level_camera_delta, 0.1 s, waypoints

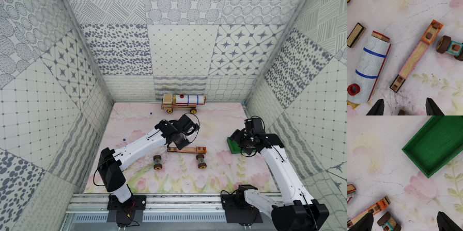R 357 700 374, 0 89 45, 75 30 -59, 75. L 52 691 382, 28 90 35, 50 17 -85, 50. Camera 894, 0 78 63, 100 0 0

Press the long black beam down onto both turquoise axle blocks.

R498497501501498501501 L522515508492522504499
